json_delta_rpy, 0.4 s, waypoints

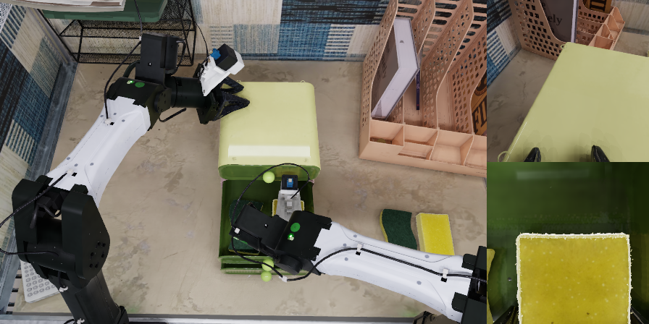R 218 -40 99, 44 -8 -89, -6 -100 6, 77. L 454 61 239, 26 -86 -43, -96 -29 2, 35. Camera 10 40 858, 43 2 -90, 2 -100 -1

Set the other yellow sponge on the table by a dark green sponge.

{"right": {"position": {"x": 0.5, "y": -0.8, "z": -0.1}, "rotation": {"roll": 0.1, "pitch": -0.1, "yaw": 0.1}, "grip": 0.77}, "left": {"position": {"x": -3.1, "y": 6.0, "z": -29.1}, "rotation": {"roll": 3.0, "pitch": 5.1, "yaw": 1.9}}}
